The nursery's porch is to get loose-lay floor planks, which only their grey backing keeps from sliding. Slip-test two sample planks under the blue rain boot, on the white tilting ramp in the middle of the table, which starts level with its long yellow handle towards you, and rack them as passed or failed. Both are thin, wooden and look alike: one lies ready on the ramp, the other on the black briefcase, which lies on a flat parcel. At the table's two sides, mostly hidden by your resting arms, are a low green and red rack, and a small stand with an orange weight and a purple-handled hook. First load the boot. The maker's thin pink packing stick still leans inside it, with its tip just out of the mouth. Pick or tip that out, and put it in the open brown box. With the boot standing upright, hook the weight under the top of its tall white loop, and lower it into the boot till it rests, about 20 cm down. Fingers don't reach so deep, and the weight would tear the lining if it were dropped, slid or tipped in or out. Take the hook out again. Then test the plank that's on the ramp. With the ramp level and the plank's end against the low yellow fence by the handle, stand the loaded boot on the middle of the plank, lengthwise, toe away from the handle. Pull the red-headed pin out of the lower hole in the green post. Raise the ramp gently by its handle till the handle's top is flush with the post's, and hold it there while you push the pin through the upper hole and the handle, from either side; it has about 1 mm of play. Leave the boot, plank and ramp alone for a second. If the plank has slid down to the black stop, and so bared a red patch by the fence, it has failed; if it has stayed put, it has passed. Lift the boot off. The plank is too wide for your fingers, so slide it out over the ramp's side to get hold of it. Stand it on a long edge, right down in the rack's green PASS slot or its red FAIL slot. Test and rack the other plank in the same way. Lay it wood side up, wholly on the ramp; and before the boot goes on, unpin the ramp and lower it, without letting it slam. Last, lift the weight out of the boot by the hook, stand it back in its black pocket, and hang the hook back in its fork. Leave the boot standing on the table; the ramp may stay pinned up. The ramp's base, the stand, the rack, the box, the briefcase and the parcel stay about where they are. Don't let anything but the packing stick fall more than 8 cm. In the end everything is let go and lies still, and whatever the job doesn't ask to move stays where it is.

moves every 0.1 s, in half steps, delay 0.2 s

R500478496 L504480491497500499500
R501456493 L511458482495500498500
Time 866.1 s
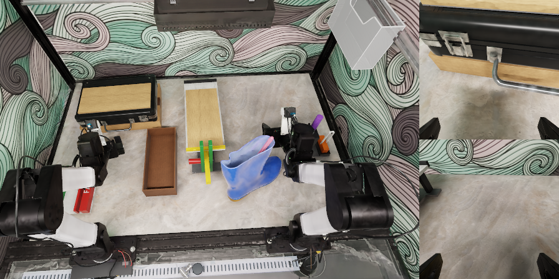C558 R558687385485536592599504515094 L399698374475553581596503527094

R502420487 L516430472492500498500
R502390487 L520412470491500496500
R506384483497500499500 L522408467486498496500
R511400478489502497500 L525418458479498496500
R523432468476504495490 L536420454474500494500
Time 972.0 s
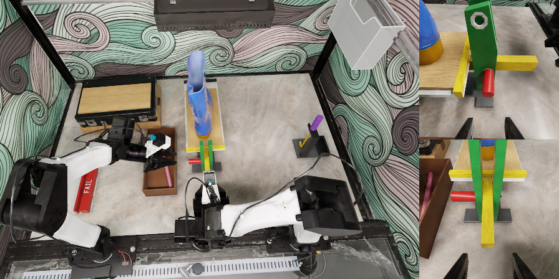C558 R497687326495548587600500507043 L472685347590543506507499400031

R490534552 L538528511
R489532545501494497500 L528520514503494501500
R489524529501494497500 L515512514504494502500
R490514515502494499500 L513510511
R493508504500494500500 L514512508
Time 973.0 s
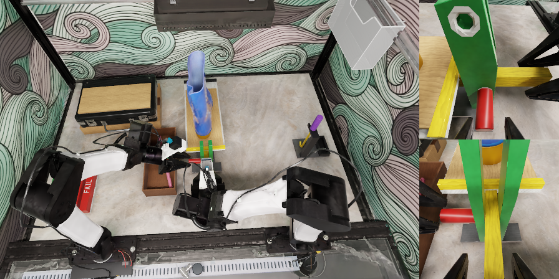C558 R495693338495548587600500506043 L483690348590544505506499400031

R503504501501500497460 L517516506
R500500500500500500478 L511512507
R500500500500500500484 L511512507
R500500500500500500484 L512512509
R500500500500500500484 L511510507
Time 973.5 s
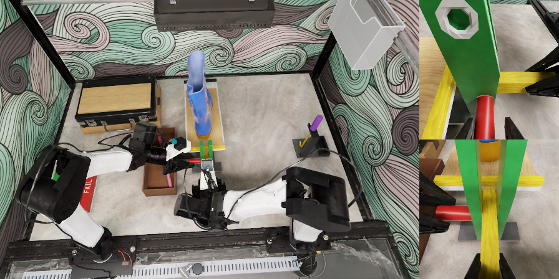C558 R496694338495549587600499507016 L486692348590544505506499400031

L507508508
L505504509
L504504507
L504504507
L503504505
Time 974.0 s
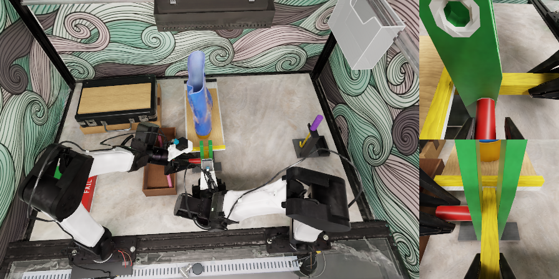C558 R496694338495549587600499507016 L487693348590544505506499400031

L503504505
L500502504
hold
hold
L500500500500500500470
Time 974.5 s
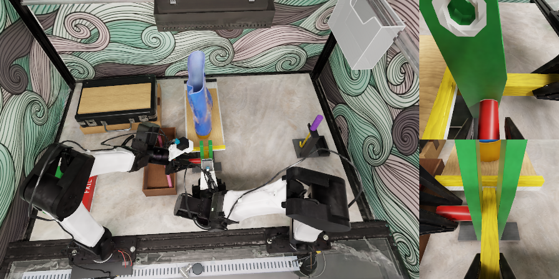C558 R496694338495549587600499507016 L487693349589544506507499400031

L500500500499500498470
L500500500499500498484
L500500500500500500484
L500500500500500500484
hold
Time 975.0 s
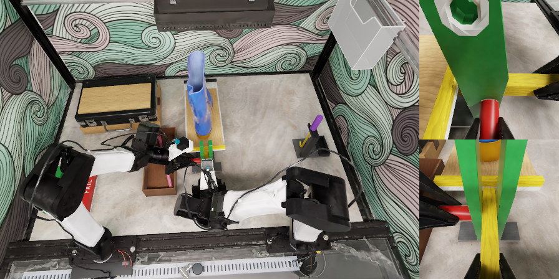C558 R496694338495549587600499507016 L487693349589545507508499400017

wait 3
L485500497
L470500496
L458500494
L447500491
L442500491
L441500490
L443500489
L443500489
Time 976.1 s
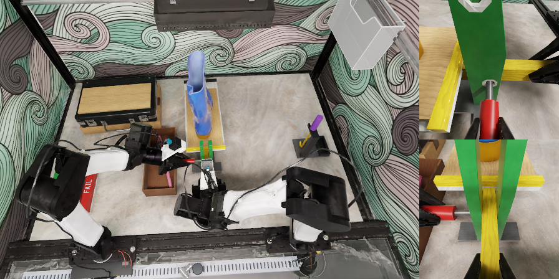C558 R496694338495549587600499507016 L481693349590543506507498400017

L458480494
L474460491
R500490500497500499490 L492434493503506501490
R500480500495500498490 L497420502505506497490
R500470500492500498490 L496416505
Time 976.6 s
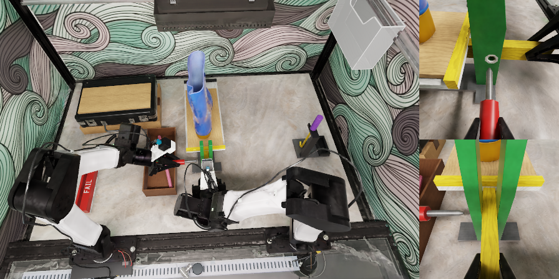C558 R496694338495549587600499507016 L473693348589545506509497400017

R498460501490500499490 L495422498499502498490
R498450501490500499490 L494422494
R499446503490498499490 L494420494
R499444503490498499490 L497432495
R499444503490498499490 L502444495
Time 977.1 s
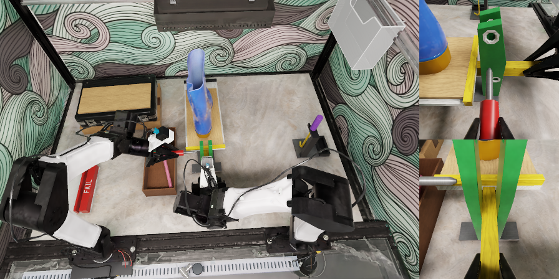C558 R496691338495553585600499506016 L473679351589545507508499400017

R498442504490500499490 L507460492
R498442505490500499490 L513470490
R498442505490498499490 L509472492
R503442505492498498490 L508472493
R504442507492498498490 L503472498
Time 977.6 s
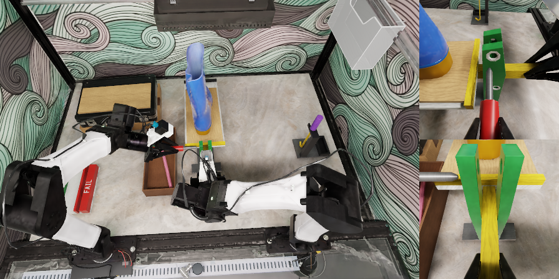C558 R496685338495559581600499506016 L474675351589546506508497400017

R502440508492498498490 L502472499506502499490
R502440508492498498490 L502472499506502499490
R502438508492498498490 L502476499
R502448508 L500486496
R502450508 L500498496
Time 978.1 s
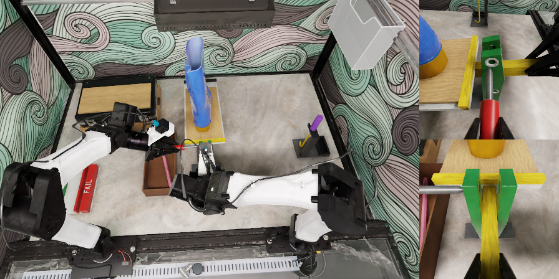C558 R495680338496564577600499506016 L474673351589545506508498400017

R502452508497498499490 L500502496
R503450510
R503448510496498498490
R503450510
R503448510497498499490
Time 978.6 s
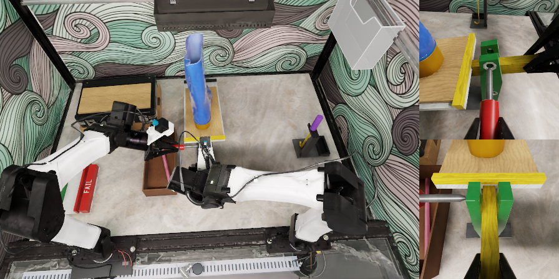C558 R495676339496567574600499506016 L474672351589545506508498400017

R503454510
R505460509
R504464507
R504466507
R504466507
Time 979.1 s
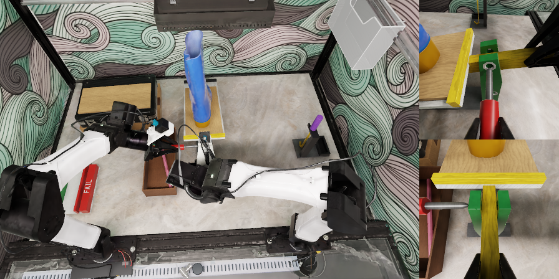C558 R495674339496569572600499506016 L474672351589545506507499400017

R504466507
R504470507
R503474505
R503478505506498499490
R505482504506500499490
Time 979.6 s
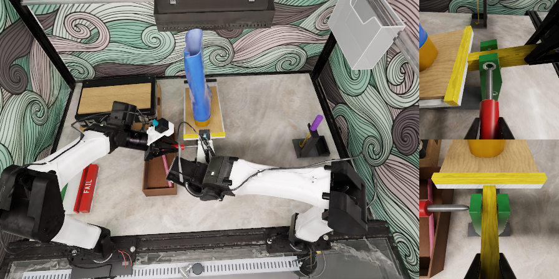C558 R495672340496571571600499507016 L474672351589545506507499400017

R504484502506500499490
R502486503506500499490
R502486503506500499490
R502486503506500499490
R503486505506500499490
R503488505506502499490
R503488505506502499490
R503490505506502499490
R503492505506502499490
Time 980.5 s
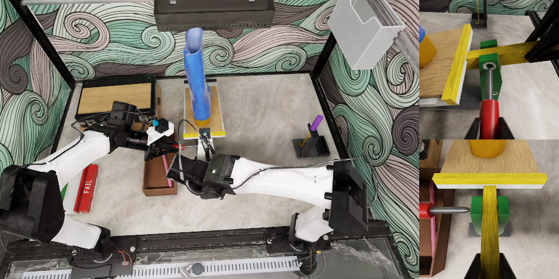C558 R495671340495571570600500507016 L474672351589545506507499400017

R503492505506502499490
R503494505506502499490
R503492505 L496502500
R503490505 L488502500
R503490505 L488504500
R503490505 L491504496
R503492505 L496504498
R503494505 L501504497
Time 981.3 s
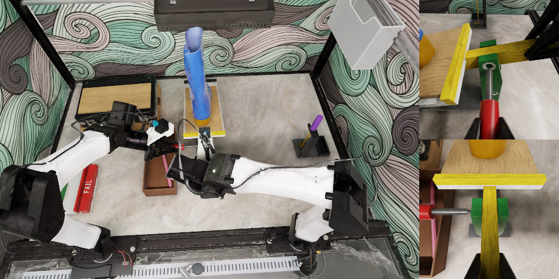C558 R495670340495571571600500507016 L474672351589545506506501400018

R503494505 L499504498
R502494503 L499504498
R502496503 L497504499
R502496503 L497504499
R502498503 L497504499
R502498503 L497504499
R502498503 L497504499
R504498502 L499504498
R504498502 L499504498
R504498502 L501504497
R504498502 L499504498
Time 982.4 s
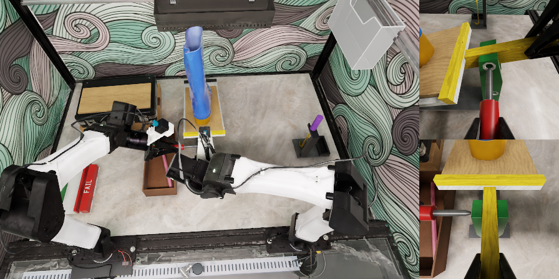C558 R495670340495570571600500507016 L474672351589545506507500400018

R504498502 L499504498
R504498502 L499504498
R502498503 L499504498
R502498503 L499504498
R504498502
R504498502
R505498504
R505498504
R504498502
R504498502
R505498504
R505498504
R504498502
R504498502 L495500498
R505498504 L488502500
R505498504 L488502500
R504498502 L492504498
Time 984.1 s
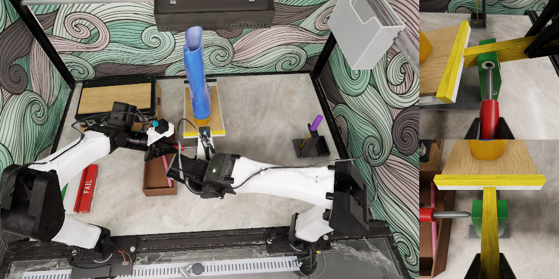C558 R495669340495570571600500507016 L474672351589545506507499400018

R504498502 L500502496
R504498502 L507502496
R504498502 L507502496
R503498505 L505502497
R502498503
R502498503
R504498502 L503500498
R504498502 L503500498
R504498502
R502498503
R502498503
R502498503 L500498496
R502498503 L497498495
R502498503 L500496496
R503498505 L505496497
R502498503 L505496497
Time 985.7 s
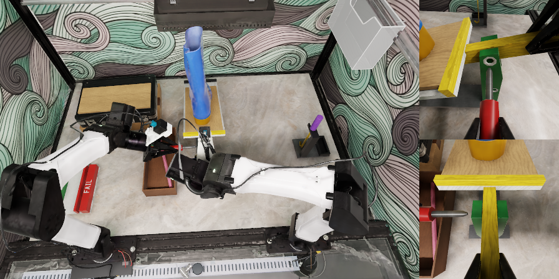C558 R495669340495570571600500507016 L473673351589545506507498400018

R504498502 L503496498
R504498502 L500494500
R504498502 L498494501
R502496503 L500494500
R503496505 L500494500
R503496505 L498494501
R502496503 L498494501
R502496503 L498496501
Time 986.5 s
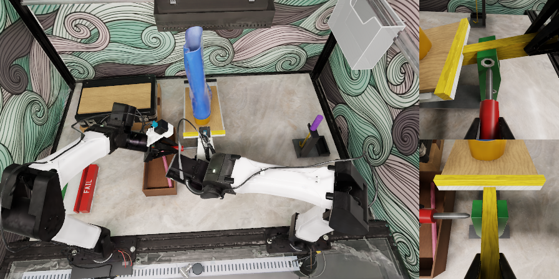C558 R495670340495570571600500507016 L474673350589545505507498400018

R502496503 L498496501
R502496503
R502496503
R502496503
R502496503 L503502501
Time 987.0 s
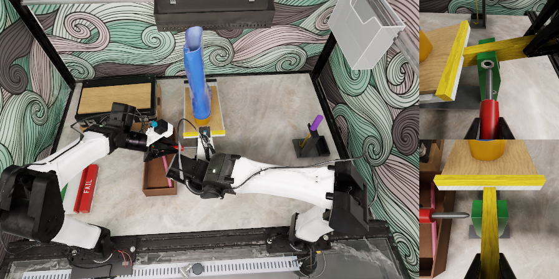C558 R495670340495570571600500507016 L474672350589545506507499400018

R502496503 L505502502
R502496503 L507500501
R502496503 L510500501
R502496503 L510500501
R502496503 L510502501
R502496503 L511502503
R502496503 L511502503
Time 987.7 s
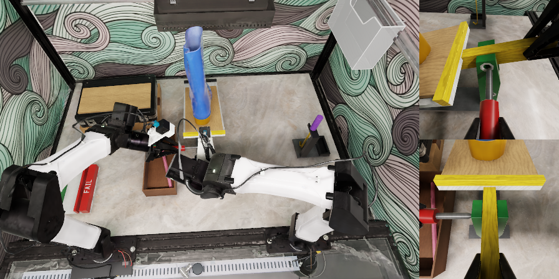C558 R495670340495570571600500507016 L475672350589545505507498400018

R502496503 L514502501
R502496503 L517502502
R502496503 L519502501
R502496503 L519504501
R502496503 L521504500
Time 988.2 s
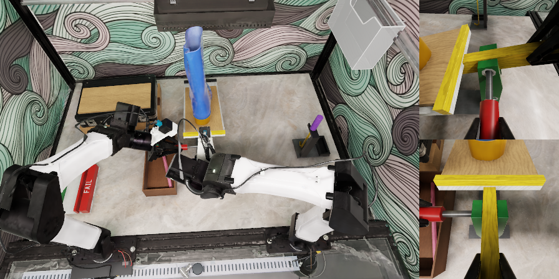C558 R495670340495570571600500507016 L478672351589545507508500400018

R502496503 L521504500
R502496503 L521504500
R502496503 L522504502
R502496503 L523506501
R502498503 L528506500
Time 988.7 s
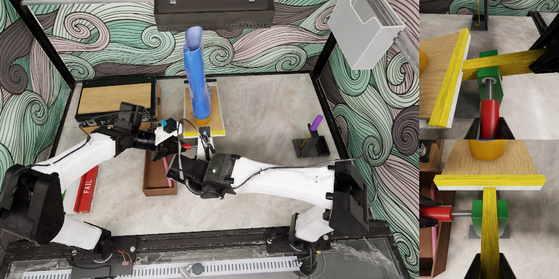C558 R495670340495570571600500507016 L480672351589546507508500400018

R502496503 L529506502
R502496503 L531506501
R502496503 L533506502
R502496503 L534506504
R502496503 L531506503
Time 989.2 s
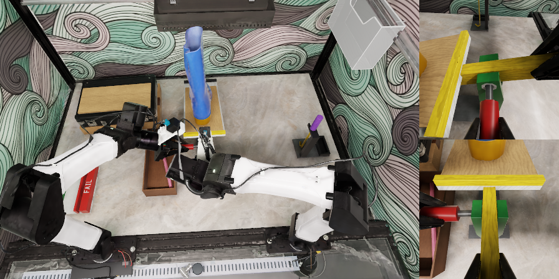C558 R495670340496570571600499507016 L483672351588546508509499400018

R500496504 L529504502
R500496504 L524504502
R500496504 L520504503
R500496504 L514504501
R500496504 L512504500
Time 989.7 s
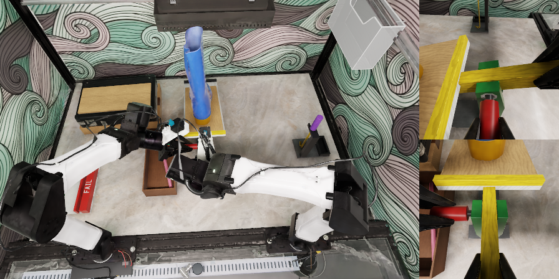C558 R495670340496570571600499507016 L485672351589546508509500400018

R500496504 L512504500
R500496504 L510504501
R500496504 L504504500
R500496504 L502504499
R500496504 L502504499
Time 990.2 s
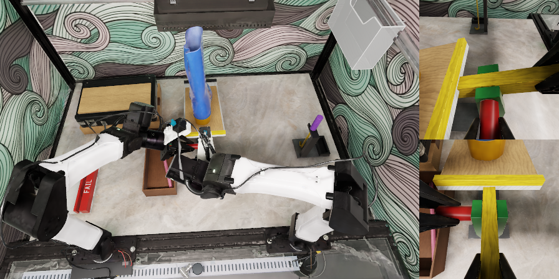C558 R495670340496570571600499507016 L486672351589545507508500400018

R502498503502500499526 L502504499498502501516
R502498503502500499526 L502504499498502501516
R501500502498500501522 L502504499498502501514
R491530484482496505500
R485548478475494505500 L498494504
R484550477473494506500 L499494503
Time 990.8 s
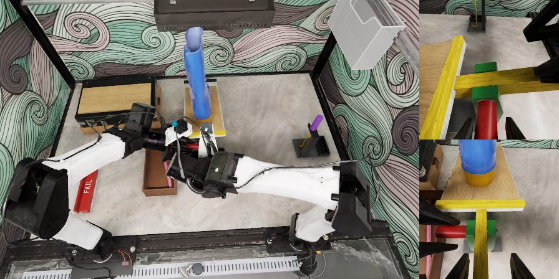C558 R498663344500560580600495504041 L487673351589546506507498400032

R484550477473494506500 L498496501
R484548477475494505500
R484542479477494504500
R485534481481494504500
R488506470484494504500 L486492499
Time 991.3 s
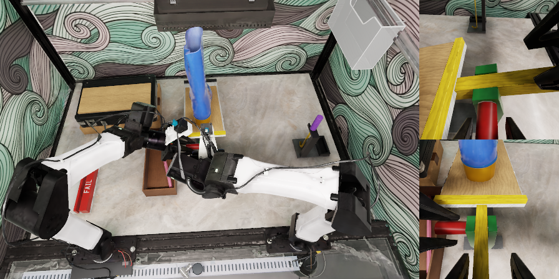C558 R497665343499563577600496504041 L487673351589546505507498400032

R492478458489496504500 L474486499
R498444455495498503500 L460476498
R498414453502498503500 L450468496
R505426468 L459470493
R515426494509500500516 L469476490
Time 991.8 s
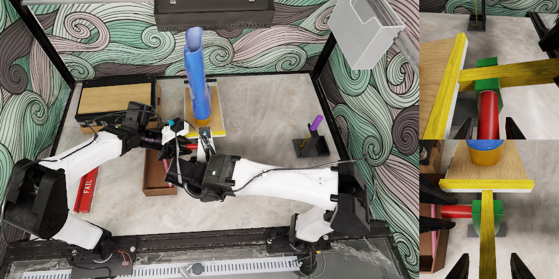C558 R495662336496568573600499507041 L482671352589546506508498400032

R521420520517502497516 L474482487
R517400534522502499509 L472484491
R513410532521500500500 L477484492
R511412540521500500513 L486486492
R508416546520498495513 L493488492
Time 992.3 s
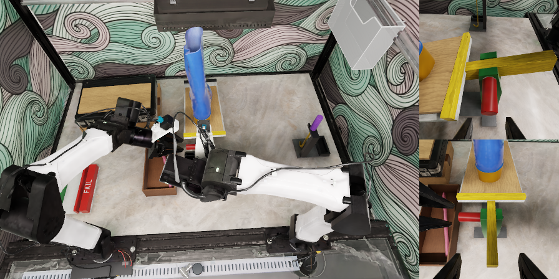C558 R495650337495564577600501506057 L477668351589546505507498400032

R502404556521498497507 L494490494
R501418546520498498500 L496490498
R492430551517498497510 L496490498
R484436557514496497510 L497490499
R479426572515498498506 L497494499
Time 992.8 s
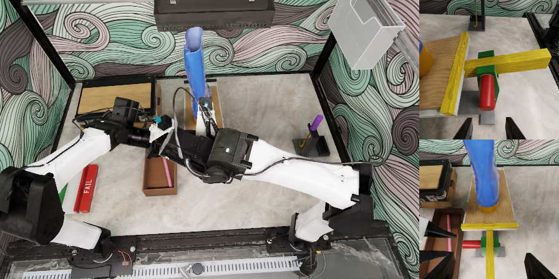C558 R495638345495558582600500506073 L477668350589546505506498400032

R481434556513496499500
R483436555513494499510
R487440554512494500510
R484438557513494502505
R486444552511494503500
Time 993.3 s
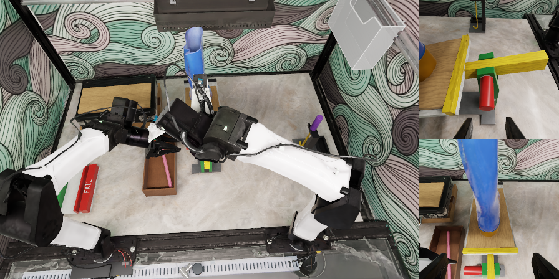C558 R493629357496553585600498505088 L476667350589545505506499400032

R484454537508492502500
R484460529508492502505
R486462524506492503505
R488464523506494503500
R489464520506494503500
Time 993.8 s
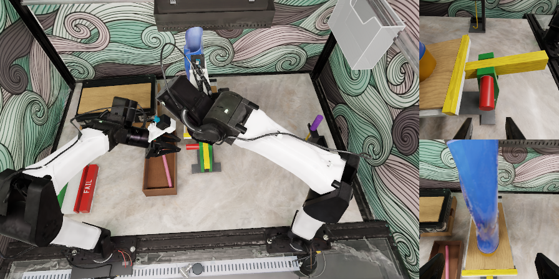C558 R493623365497549587600497505092 L476667350589545505506499400032

R490468519507494505500
R490470519507494505500
R490468519507496505500
R489468518506496506500
R488472511506496506500
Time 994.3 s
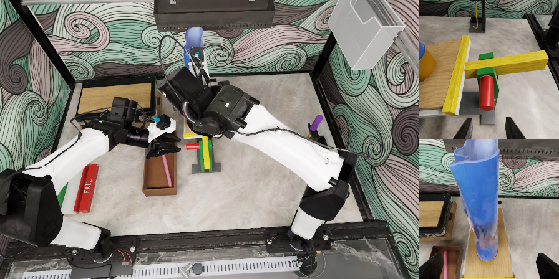C558 R493621369497548588600496506092 L476667350589545505506499400032

R491476508505494504500
R493478504503494505500
R493478504503496505500
R493478504504496507500
R493478504504496507500
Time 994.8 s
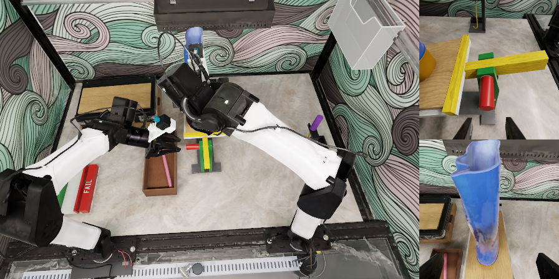C558 R492620370497547588600496506092 L476667350589545505506499400032

R495484503503496505500
R496486500
R497488499
R499492498
R500496500
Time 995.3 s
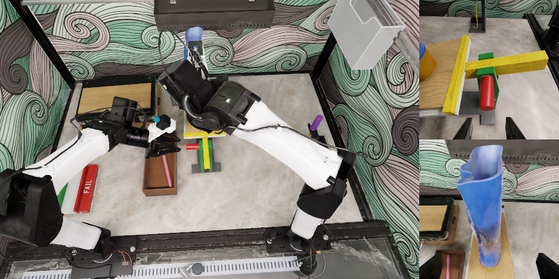C558 R491618370494546589600498508092 L476667350589545505506499400032

hold
hold
hold
R499502523
R495506549
R491512569
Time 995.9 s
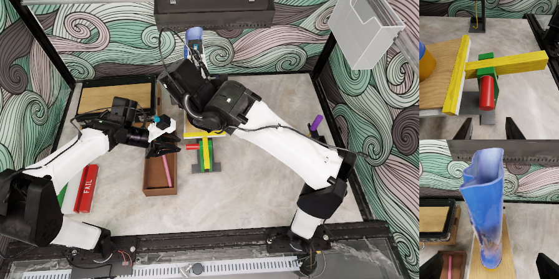C558 R491617370493546589600498508092 L476667350589545505506499400032

R484520581
R477528577498496497500
R478524575499494498500
R479520569500494500500
R482516565
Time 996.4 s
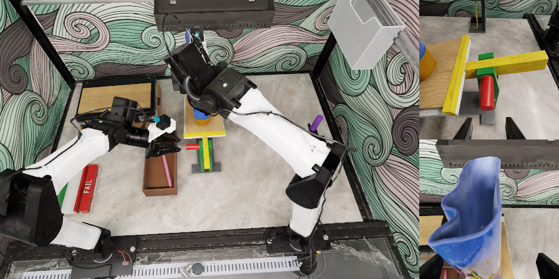C558 R491619384495546589600499506092 L476667350589545505506499400032

R482512545
R483510523
R486508508
R489504504
R490504503500498500460
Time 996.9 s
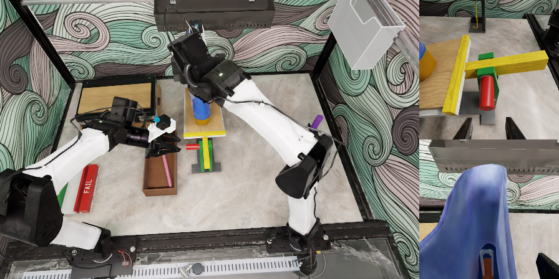C558 R490622394494546589600499507092 L476667350589545505506499400032

R490506503500498500460
R493508504499498498460
R497510502498500497460
R499508503498502497460
R501508502498502497460
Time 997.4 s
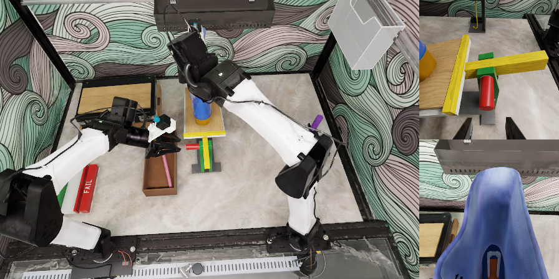C558 R489621394492545589600500509050 L476667350589545505506499400032

R503508501499502498460
R505488497
R504466495502502499490
R507442492509502500490
R512418489514502501490
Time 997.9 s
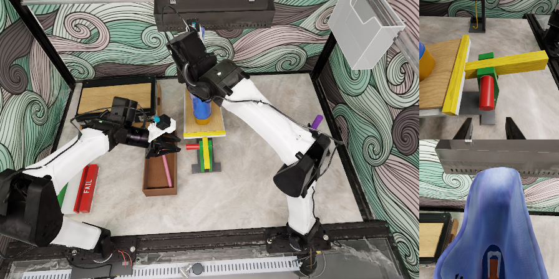C558 R488621395493546588600498509050 L476667350589545505506499400032

R520394482531502506490
R526368481546502508490
R534350479555504512490
R538350481552506514490
R541352488546510516490
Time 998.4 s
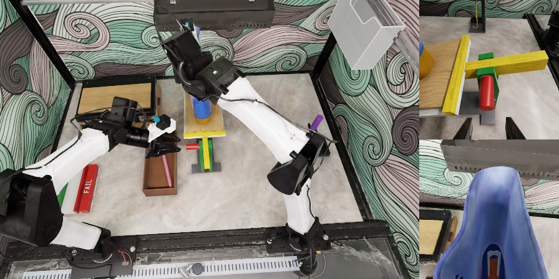C558 R486621393491545589599494514050 L476667350589545505506499400032

R545354491543514519490
R550354490541514520490
R547354490540514526490
R544354489541514527490
R543356487539514528490
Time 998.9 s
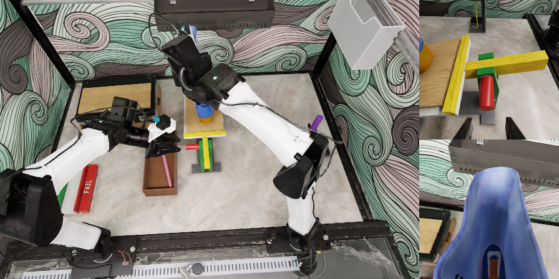C558 R486621393491542590598488515050 L476667350589545505506499400032

R540360489537512529490
R534356487543508531490
R518384492537504529490
R504418500530502524490
R488456507517498518490
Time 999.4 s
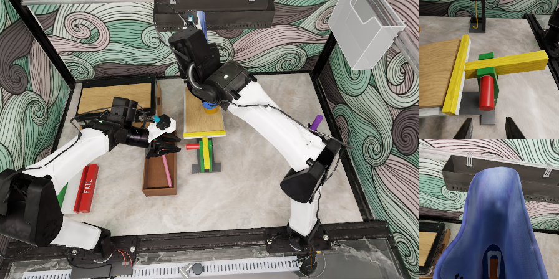C558 R493605391495529596599490508050 L476667350589545505506499400032

R475486512510496513490
R468498513505492513490
R468498513505492513490
R470498512505492513490
R471498510504492511490
